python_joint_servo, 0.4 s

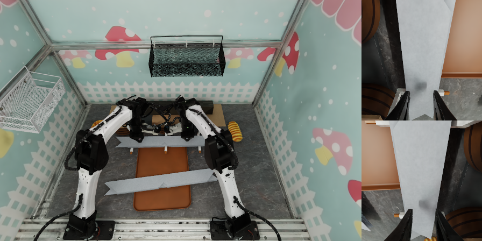R joints 24 134 126 -79 1 -68, 425 -111 85, 4 -1 -100, 100 4 3, 32. L joints -22 130 119 -77 -1 68, 417 139 85, 3 1 -100, -100 -3 -3, 32. Camera -119 -75 894, 63 0 -78, 0 -100 0
right.servo_j([0.425, 2.344, 2.198, -1.377, 0.019, -1.183])
right.gripper.move(0.032)
left.servo_j([-0.392, 2.274, 2.072, -1.339, -0.017, 1.183])
left.gripper.move(0.032)

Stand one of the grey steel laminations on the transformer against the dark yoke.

right.servo_j([0.407, 2.378, 2.170, -1.359, 0.000, -1.181])
left.servo_j([-0.374, 2.303, 2.038, -1.306, -0.003, 1.201])
